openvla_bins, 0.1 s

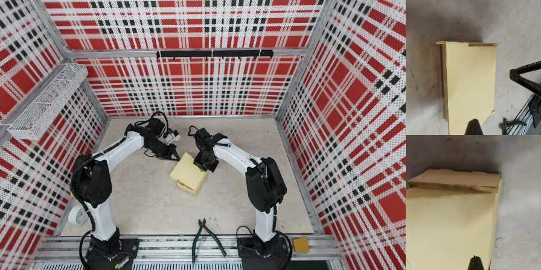R -2 165 873, -24 58 78, 86 50 -11, 0. L -122 114 867, 65 51 56, 70 -11 -71, 0. Camera 875, -1 -64 -77

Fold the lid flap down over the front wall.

128 131 131 128 128 128 0 128 130 130 128 128 128 0
